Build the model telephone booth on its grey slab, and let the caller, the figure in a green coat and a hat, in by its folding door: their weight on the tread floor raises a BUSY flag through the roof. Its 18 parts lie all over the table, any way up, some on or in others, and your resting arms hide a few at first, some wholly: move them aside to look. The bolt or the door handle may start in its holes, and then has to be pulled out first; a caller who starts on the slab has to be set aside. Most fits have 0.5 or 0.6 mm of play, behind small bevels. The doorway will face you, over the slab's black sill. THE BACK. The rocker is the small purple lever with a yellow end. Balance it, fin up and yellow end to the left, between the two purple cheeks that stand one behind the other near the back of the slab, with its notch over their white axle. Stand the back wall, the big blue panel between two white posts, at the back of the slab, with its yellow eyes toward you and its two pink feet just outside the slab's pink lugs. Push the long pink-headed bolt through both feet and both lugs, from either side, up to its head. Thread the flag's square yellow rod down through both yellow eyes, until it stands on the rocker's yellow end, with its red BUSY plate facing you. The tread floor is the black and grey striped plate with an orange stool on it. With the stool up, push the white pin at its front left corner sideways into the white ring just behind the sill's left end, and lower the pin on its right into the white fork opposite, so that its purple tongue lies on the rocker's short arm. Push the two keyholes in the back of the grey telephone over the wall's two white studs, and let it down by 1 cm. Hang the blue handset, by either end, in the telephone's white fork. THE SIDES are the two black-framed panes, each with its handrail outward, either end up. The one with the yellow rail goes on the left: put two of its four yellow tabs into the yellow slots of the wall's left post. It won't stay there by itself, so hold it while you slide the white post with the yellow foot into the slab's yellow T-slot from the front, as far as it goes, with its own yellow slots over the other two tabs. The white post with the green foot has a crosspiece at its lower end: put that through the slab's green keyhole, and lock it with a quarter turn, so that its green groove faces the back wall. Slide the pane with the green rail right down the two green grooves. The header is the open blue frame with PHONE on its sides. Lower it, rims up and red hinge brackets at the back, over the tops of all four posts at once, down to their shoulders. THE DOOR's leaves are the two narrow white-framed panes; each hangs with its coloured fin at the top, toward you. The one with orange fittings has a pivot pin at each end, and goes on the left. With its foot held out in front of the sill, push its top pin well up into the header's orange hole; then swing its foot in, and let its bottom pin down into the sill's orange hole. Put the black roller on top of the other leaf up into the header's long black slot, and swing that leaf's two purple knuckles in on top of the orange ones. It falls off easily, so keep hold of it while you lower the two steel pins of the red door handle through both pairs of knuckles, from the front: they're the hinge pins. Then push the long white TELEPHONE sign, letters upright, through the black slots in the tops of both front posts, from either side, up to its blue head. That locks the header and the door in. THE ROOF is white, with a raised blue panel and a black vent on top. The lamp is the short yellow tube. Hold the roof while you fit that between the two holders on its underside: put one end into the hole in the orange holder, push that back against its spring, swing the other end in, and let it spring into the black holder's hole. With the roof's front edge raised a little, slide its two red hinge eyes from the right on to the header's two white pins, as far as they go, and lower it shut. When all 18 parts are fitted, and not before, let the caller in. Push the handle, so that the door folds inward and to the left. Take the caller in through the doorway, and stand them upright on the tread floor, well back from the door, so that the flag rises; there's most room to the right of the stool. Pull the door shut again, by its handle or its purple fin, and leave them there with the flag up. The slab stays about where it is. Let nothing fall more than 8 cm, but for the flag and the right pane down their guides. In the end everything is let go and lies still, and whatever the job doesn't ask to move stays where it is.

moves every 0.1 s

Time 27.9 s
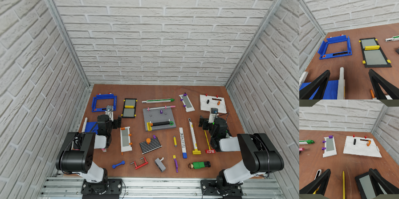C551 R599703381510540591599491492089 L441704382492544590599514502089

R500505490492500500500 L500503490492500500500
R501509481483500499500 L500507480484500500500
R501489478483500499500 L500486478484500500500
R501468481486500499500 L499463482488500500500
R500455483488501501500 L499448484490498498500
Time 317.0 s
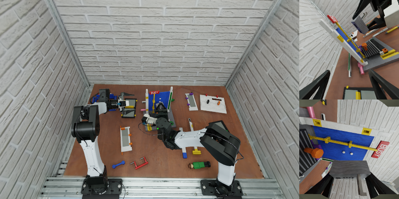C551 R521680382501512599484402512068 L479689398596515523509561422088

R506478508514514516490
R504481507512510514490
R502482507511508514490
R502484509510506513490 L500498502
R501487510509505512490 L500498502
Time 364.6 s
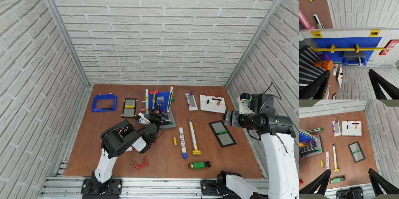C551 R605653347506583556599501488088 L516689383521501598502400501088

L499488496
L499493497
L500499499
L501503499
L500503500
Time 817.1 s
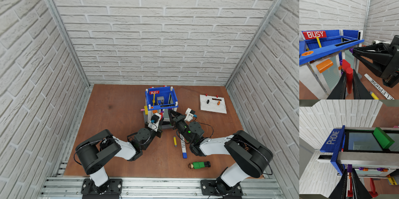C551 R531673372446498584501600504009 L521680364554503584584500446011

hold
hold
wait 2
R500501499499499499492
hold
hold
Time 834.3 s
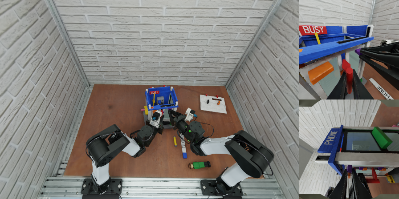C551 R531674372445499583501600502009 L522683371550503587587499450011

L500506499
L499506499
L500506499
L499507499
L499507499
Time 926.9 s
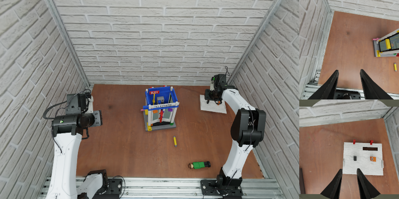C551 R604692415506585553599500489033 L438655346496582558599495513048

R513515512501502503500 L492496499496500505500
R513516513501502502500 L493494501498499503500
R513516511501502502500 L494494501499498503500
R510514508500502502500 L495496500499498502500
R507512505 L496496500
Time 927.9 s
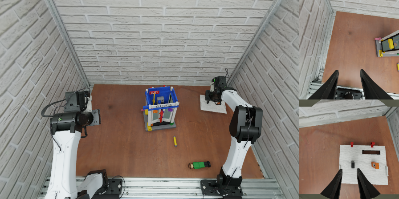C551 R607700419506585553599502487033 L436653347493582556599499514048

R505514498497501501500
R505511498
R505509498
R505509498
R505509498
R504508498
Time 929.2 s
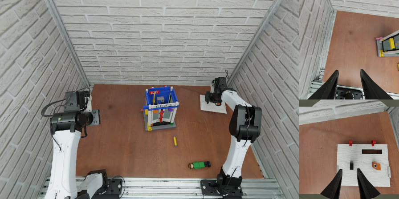C551 R608703419505586551599502486033 L436653346493583556599499514048

R503519503
R503521503
R503517502
R503513502
R502509502
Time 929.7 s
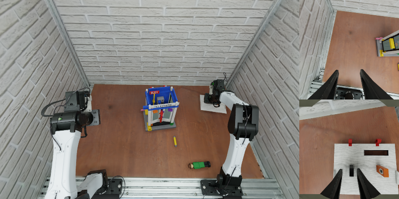C551 R609709420505586550599502486033 L436653346493583556599499514048

R502509502
R502510502
R502512502
R502511501
R502508500
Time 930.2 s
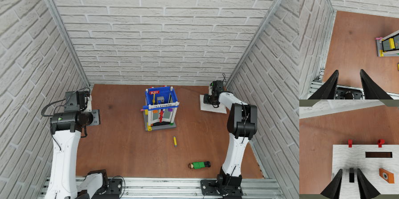C551 R609712421505586550599502486033 L436653346493583556599499514048

R502504499
R502503499
R502503499
R501503499
hold
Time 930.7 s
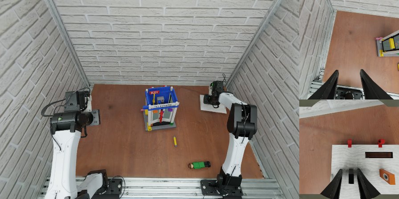C551 R609713421506586551599502485033 L436653346493583556599499514048

R500502499499500499467
R500501499499500499467
R500501499499500499488
R499501499499500500491
R499501499499500500491
R499501499499500500491
R499501499
R499501499
R499501499
R499501499
R499501499
R499501499
R499501499
R499501499
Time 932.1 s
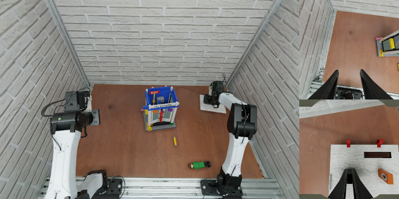C551 R610713421506586551599502485010 L436653346493583556599499514048

R498497495497500500491 L501496510505494500486
R498492492495500500491 L501493519510487500486
R498486492495500500491 L512491527516483499492
R498480493496500500491 L520493530519481497500
R499479497 L514498523515483496500
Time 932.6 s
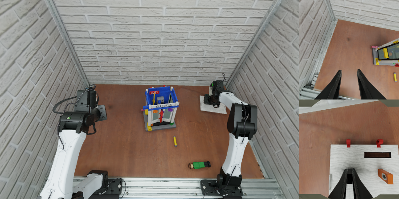C551 R609713419506588546599501485010 L443651354489575565597495522035

R498474501501500500491 L515496519516484494500
R498469505504500501491 L519494518517485493500
R498464508506500501491 L529496518517488492500
R495461508509501503491 L533496516517489491500
R493457508511502505491 L531496516517489490500
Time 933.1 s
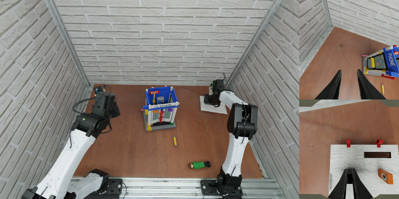C551 R609711418505589545599502485010 L456649360490563577594481528035

R491454508512503507491 L533498515516490489500
R492454507512503507491 L522501513512491491500
R488452506514503509491 L524502510511492491500
R485453504515504512491 L528503509511493491500
R482451503515504514491 L536505507512495490500
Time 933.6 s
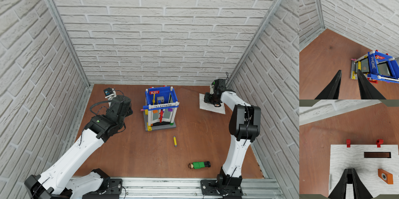C551 R606707418499587549598511483010 L469649364494553585590467527035

R485452506515504512491 L528506507509495491500
R482450504516504513491 L526506506509494490500
R480450501516503515491 L529505505510495489500
R477449497516503517491 L537508502510496489500
R472444495518503520491 L536509501509497488500
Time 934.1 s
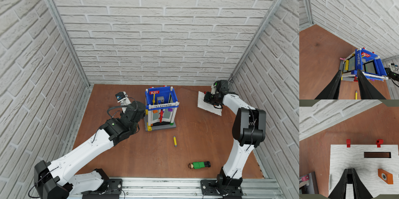C551 R601700414488581558593529479010 L487651365502543590584451521035

R468440491519503523491 L533507502509496487500
R466438487519502526491 L529506501509495486500
R463437486519501527491 L529506500509495485500
R470445493517500521491 L518507500506495489500
R469448491515498521491 L517507500506495489500
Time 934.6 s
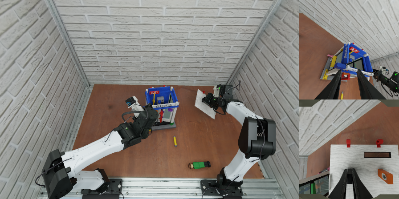C551 R592690406472568567581555479010 L501653365508534594575436517035

R467449486515497522491 L518507499506495488500
R471455486513497518491 L516509498505496491500
R469451482513496519491 L518511497505497489500
R467448481514495521491 L519510497505496487500
R471454482513495518491 L516509497505497488500
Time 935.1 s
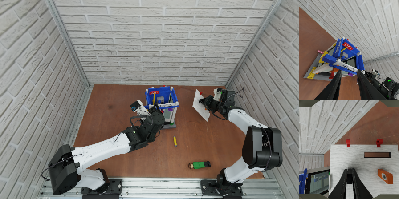C551 R584684398458557571567572482010 L510654364513527596564424513035

R470454478512494519491 L520511496505497486500
R469454476512493521491 L522511494506497483500
R472458476512493519491 L521510494505497484500
R470457472511492519491 L522514491504497482500
R470457470511491520491 L522515490504497480500
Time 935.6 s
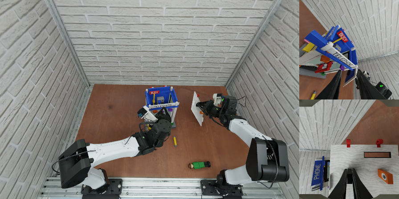C551 R576679387444543571550586487010 L521657361517518597547412508035

R472459471511491518491 L520516490504498482500
R472461468510489518491 L521521488503498482500
R471462465509488519491 L520522487503499481500
R473465466509488517491 L518521486503499482500
R473467462508487517491 L515524485502499483500
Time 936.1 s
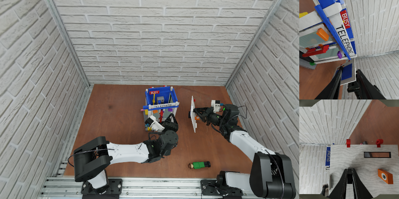C551 R569676374431529566532594491010 L532664356523510597527404504035

R474469461508487517491 L513524485501499484500
R477471464508488515491 L510521487501499486500
R477473465508487514491 L508524486500500487500
R478473466509487513491 L507527485500500487500
R478479470509488512491 L506529483500500488500
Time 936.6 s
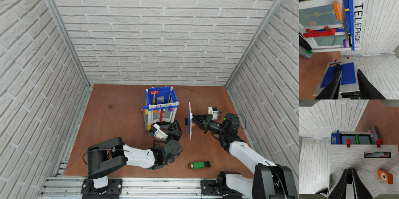C551 R562675362421517558516598493010 L539672350526505596509400503035

R478482475510488511491 L506530482500501489500
R480485484510490509491 L502527484499500490500
R481488490509492507491 L500523486499500490500
R483497493505493505491 L498520487499500491500
R484503495502494504491 L497520488499500493500
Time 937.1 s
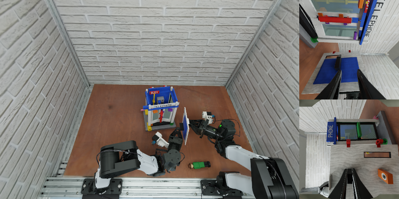C551 R556679357415511551508599493010 L542679344529502596496400503035

R489499497502495503491 L496520488499500494500
R492492497504496502491 L496520489499500494500
R495483498507497502491 L498521493499501497500
R495483498508497501491 L499523497
R495484498507497501491 L501519504499501502500
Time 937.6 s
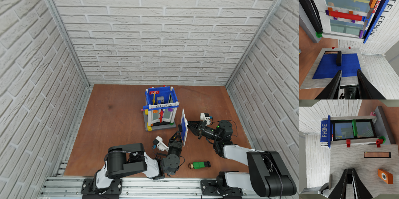C551 R555682356414511549507599491010 L543684342531500595488401504035

R495484497507497501491 L502516508499502503500
R496485498506498501491 L503511510499502503500
R497487499505499501491 L503508508499502503500
R498491500503499501491 L502508508499501503500
R499495501 L501510507499500504500
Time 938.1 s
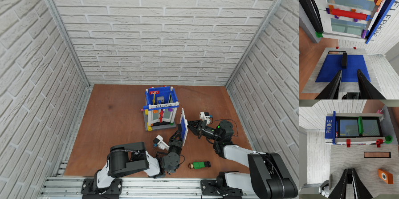C551 R554679355412508548507600496010 L544685344531500595488401504035

R500498502 L501510509499500504500
R500498502 L500511510499499504500
R500499502 L500512510499499505500
L500512507499500505500
L500512504499501505500
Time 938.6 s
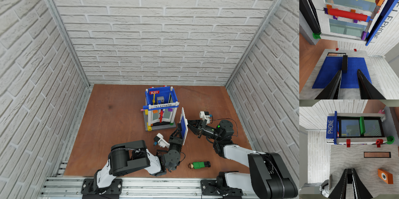C551 R554678356412507547506600497010 L544684347530499596486401504035

L500512502499501505500
L500512501499501505500
L499512501499500505500
L499512501499500505500
R501502500 L499510501499500505500
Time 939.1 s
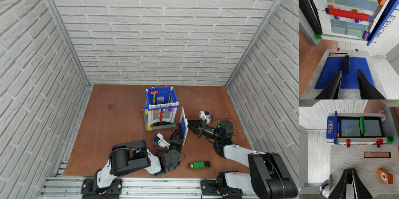C551 R554678356412507547506600497010 L545686347530500595488401504035

L499507501499500504500
L499504501
L499502500
hold
hold
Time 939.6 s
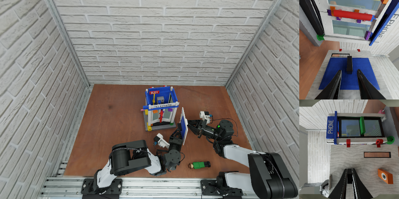C551 R554678356412507547506600497010 L545687348530502595491401505035

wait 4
L500500507
L500500513501500501500
L501500516
L504500515
L507498512
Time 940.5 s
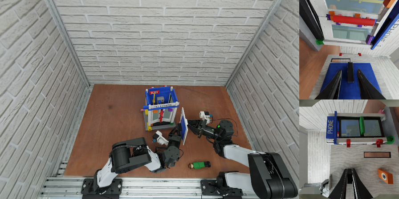C551 R554678356412507547506600496010 L543688352529502596493400505035

L509497510
L507497507
L507499507
L507499508
L507499509
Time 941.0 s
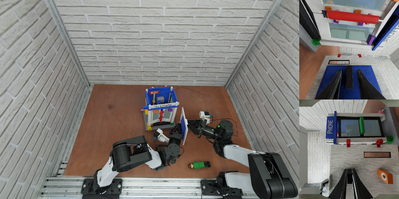C551 R554678356412507547506600496010 L545688355529502596492400504035

L506499507
L505499504
L505499502
L505499502
L504499501
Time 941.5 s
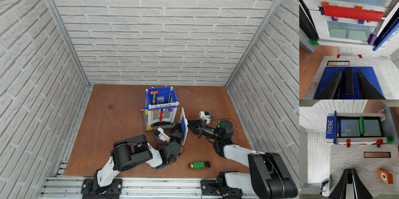C551 R553678356412507547506600496010 L546688357530502595492400504035

L502500501
hold
L500500500500500500471
L500499500500500500471
L500499500500500500487
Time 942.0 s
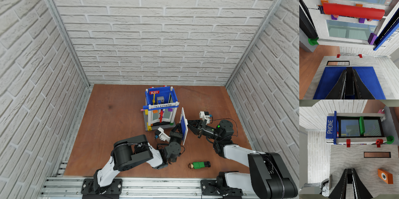C551 R553678356412507547506600496010 L546688357530502595492400504014

L500499500500500500493
L500499500500500500493
L500499500500500500493
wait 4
R500500500500500500521
R500500500500500500521
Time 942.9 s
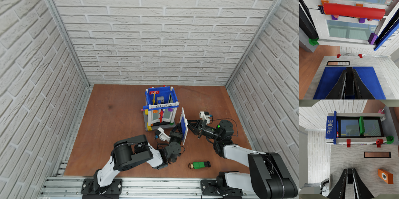C551 R553678356412507547506600496021 L546688357530502595493400505014

R500500500500500500517
L500497500
L500496500
L500496500
L500496500
L500496500
R508499496 L500496500
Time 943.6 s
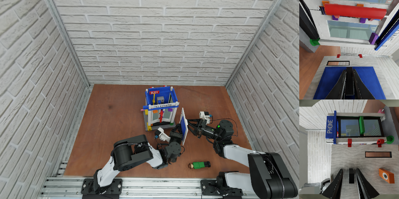C551 R554678356412507547506600496029 L546688357530503595494400505014

R515499492 L500497500
R514498492 L500498500
R512497491
R511498490
R512500490
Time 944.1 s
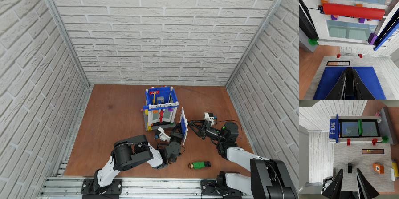C551 R559677353413507549506600496029 L546688357530502595493400504014

R511499491
R506500492
R506500493
R506500493
R507500493
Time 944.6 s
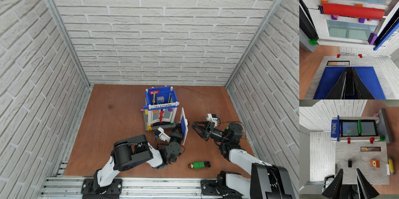C551 R563677351413507548506600496029 L546688357530502595493400504014

R507499493
R505500494
R503500496
R501500497
R501500498
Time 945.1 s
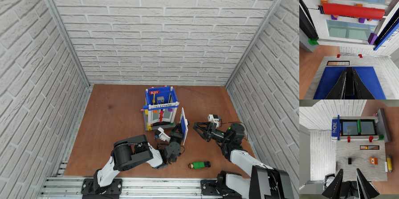C551 R564677350412507547506600496029 L546688357530502595493400504014

hold
hold
hold
hold
hold
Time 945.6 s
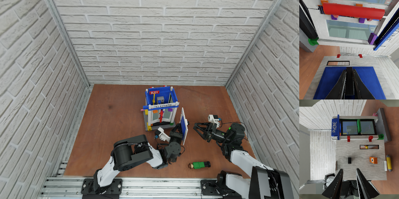C551 R564677350412507547506600496029 L546688357530502595493400504014

hold
hold
L500506500498502508490
L501513500496504516490
L501505503495505519490
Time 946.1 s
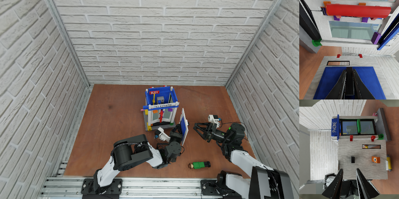C551 R564677350412507547506600496029 L546691357531506595500400507014

L501492505496506519490
L501470508498504510490
L502457509501503503490
L503461507
L501461505503502499490
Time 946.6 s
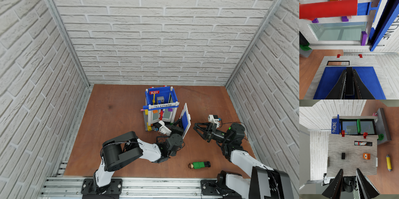C551 R564677350412507547506600496029 L547681361534510594507401508014

L500460505504501499490
L499461504504501498490
R500508507498506495505 L499453503506502496490
R500517514495511491505 L499448502507503495490
R501519516494512490500 L499455501506503496490
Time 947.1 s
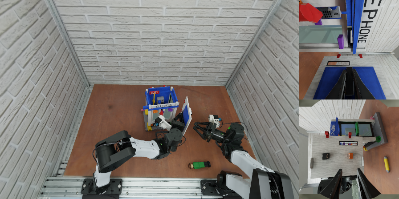C551 R564678351415511551510599494034 L546668363535504594503400503014

R498525517492512487500 L500451501507503495490
R496529517491513483500 L501449500508504495490
R496526514493511484500 L501456500507503496490
R497525511494510483500 L500451499507503495490
R498525509494510482500 L499447499508504494490
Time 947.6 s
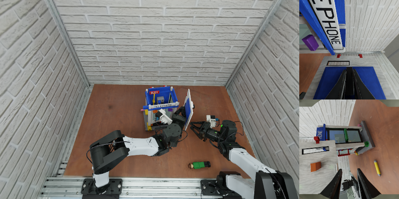C551 R562686355424529558525596485034 L547655364537495593497400496014

R495523507495509481500 L498443498509504494490
R496522506496507479500 L495440497510503495490
R498522504497507478500 L494439496510503497490
R498522503497506478500 L493440495510503498490
R498522500497505478500 L491440494511502501490
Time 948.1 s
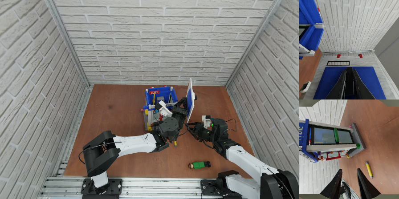C551 R558692356435547559545587481034 L545637365538484591491401487014

R499522499498505477500 L490442493511501504490
R501521499498505478500 L490447492510500506490
R501522497499504475500 L486452492508498513490
R501523496499504472500 L483456492508497519490
R501522495501503470500 L478474505505497523490
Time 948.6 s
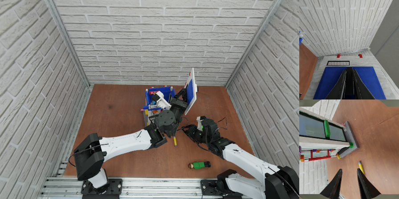C551 R554698353449563559567572481034 L541620364537479590501403477014

R503521495502503469500 L475491518503498525490
R508517497502503475500 L482504519501499521490
R509514498503503478500 L484496512501501518490
R508512498504503479500 L484481502503503514490
R503511496505501478500 L477463498506503511490
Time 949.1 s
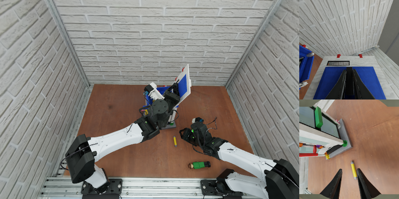C551 R553702351466572561584553485034 L532620372537487592524406477014

R503508498504502483500 L479461496506503506490
R505506499505502483500 L476458493507502505490
R504506498506502483500 L478462490507503505490
R501506496507500481500 L475462489507502507490
R502506498506501484500 L478465490507502505490
